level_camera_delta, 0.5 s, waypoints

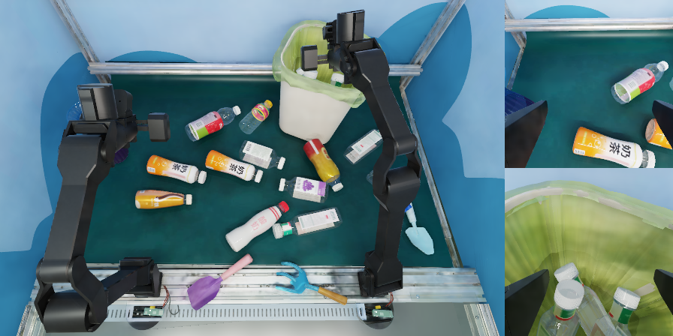R 230 574 666, -1 56 83, 99 -9 7, 86. L -269 582 429, 0 65 76, 100 0 0, 86. Camera 863, 2 89 46, 100 -2 0

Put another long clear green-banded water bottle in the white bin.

R491383370503471502500 L500500500500500500500
